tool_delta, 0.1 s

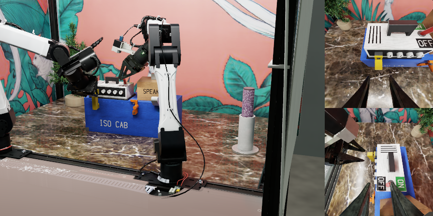R -145 289 1456, -67 72 18, 28 2 96, 41. L -265 350 1414, 21 65 73, 96 0 -28, 42. Camera 518, 0 27 96, 100 0 0

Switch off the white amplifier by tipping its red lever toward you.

R501516460498500501499 L500500500
